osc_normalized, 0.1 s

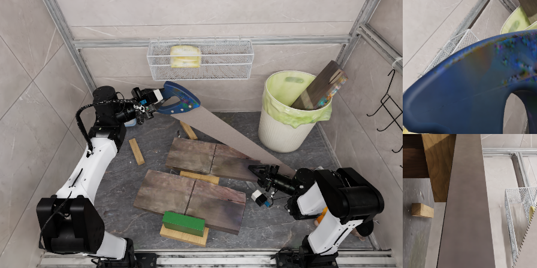R 294 -142 150, 49 87 0, 1 0 100, 19. L 419 164 419, 58 -81 1, -57 -42 -71, 27. Camera -134 34 876, 64 1 -77, 0 -100 -2

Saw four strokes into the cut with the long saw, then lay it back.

[0.000, 0.000, 0.000, 0.000, 0.000, 0.000, 1.00, -0.021, -0.013, -0.031, 0.003, 0.012, -0.004, 1.00]
